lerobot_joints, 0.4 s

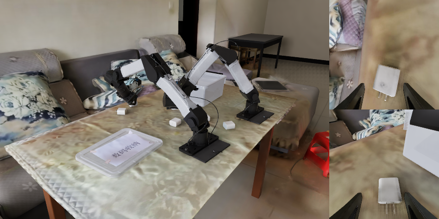R joints 58 127 77 -36 65 89, 339 24 40, 79 -45 -42, -52 -85 -6, 72. L joints 4 143 119 -47 39 88, 552 161 39, 29 -61 -74, -95 -9 -30, 65. Camera -533 988 553, 64 -66 -39, -71 -70 0
{"right_j1.pos": 57.7, "right_j2.pos": 126.7, "right_j3.pos": 77.4, "right_j4.pos": -36.1, "right_j5.pos": 64.8, "right_j6.pos": 88.6, "right_grip.pos": 78, "left_j1.pos": 3.8, "left_j2.pos": 143.4, "left_j3.pos": 119.4, "left_j4.pos": -47.2, "left_j5.pos": 39.0, "left_j6.pos": 88.1, "left_grip.pos": 70}

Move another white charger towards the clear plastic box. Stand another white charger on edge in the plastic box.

{"right_j1.pos": 56.3, "right_j2.pos": 127.5, "right_j3.pos": 73.7, "right_j4.pos": -29.6, "right_j5.pos": 64.6, "right_j6.pos": 82.9, "right_grip.pos": 78, "left_j1.pos": 2.9, "left_j2.pos": 145.1, "left_j3.pos": 120.0, "left_j4.pos": -45.8, "left_j5.pos": 38.6, "left_j6.pos": 86.6, "left_grip.pos": 71}
